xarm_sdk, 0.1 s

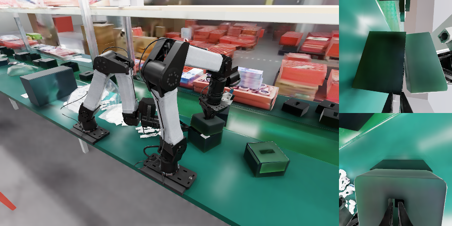R 244 -272 123, 12 13 -98, -38 -91 -17, 9. L 193 -189 70, 43 -89 -17, 7 -15 99, 12. Camera -393 -500 545, 71 48 -52, 55 -83 -1
right.set_servo_cartesian([244.2, -271.6, 123.1, -170.4, -3.3, -23.1])
right.set_gripper_position(84)
left.set_servo_cartesian([193.0, -189.2, 69.8, 99.6, 0.1, 25.7])
left.set_gripper_position(109)

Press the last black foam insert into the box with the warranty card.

right.set_servo_cartesian([256.1, -277.8, 117.9, -171.5, -10.3, -23.5])
right.set_gripper_position(150)
left.set_servo_cartesian([192.5, -187.3, 63.7, 101.1, -0.2, 25.8])
left.set_gripper_position(107)
